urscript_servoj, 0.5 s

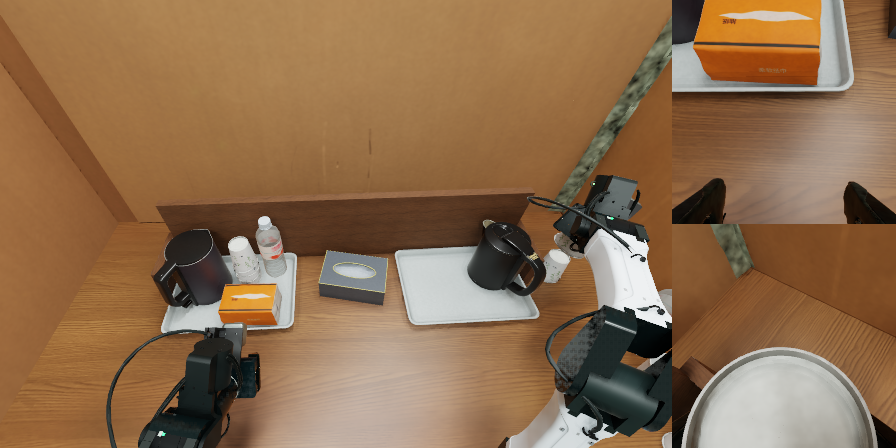R joints -28 106 97 -31 14 23, 439 -537 264, 54 -56 -63, -80 -59 -15, 59. L joints -10 33 28 -41 -8 -7, 216 233 153, 71 1 -70, 1 -100 0, 54. Camera -43 31 820, 69 0 -73, -2 -100 -2
servoj([-0.4882, 1.8489, 1.6875, -0.5442, 0.2394, 0.3945]) # right
rq_move(83) # right
servoj([-0.1783, 0.5750, 0.4892, -0.7071, -0.1357, -0.1291]) # left
rq_move(98) # left

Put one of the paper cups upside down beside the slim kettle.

servoj([-0.2912, 1.7185, 1.6654, -0.6797, 0.4158, 0.5928]) # right
rq_move(115) # right
rq_move(97) # left
